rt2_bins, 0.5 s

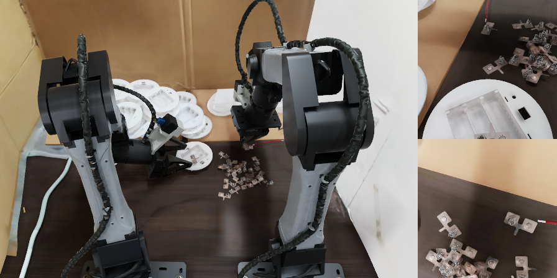R 314 -76 66, 9 21 -97, 27 -95 -18, 10. L 295 69 27, 25 -87 -42, -96 -27 -1, 55. Camera -255 -8 719, 66 2 -75, 1 -100 -1

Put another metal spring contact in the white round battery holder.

0 128 175 127 169 118 144 241 128 128 128 128 128 128 106
